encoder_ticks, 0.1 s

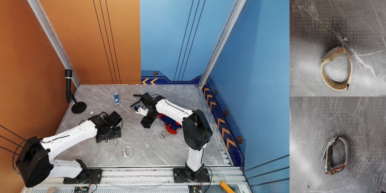R joints 36 107 82 -56 -5 -23, 303 -66 97, 10 17 -98, 87 -50 0, 89. L joints -42 77 51 -57 -11 -55, 200 172 96, 22 6 -97, 25 -97 -1, 97. Camera -133 -31 855, 66 -1 -75, -1 -100 1
2460,3261,2980,1414,1993,1782,89,1574,2923,2633,1397,1928,1425,97

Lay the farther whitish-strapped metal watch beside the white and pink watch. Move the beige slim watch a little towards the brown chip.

2461,3264,2980,1414,1994,1783,90,1570,2906,2621,1378,1948,1429,98
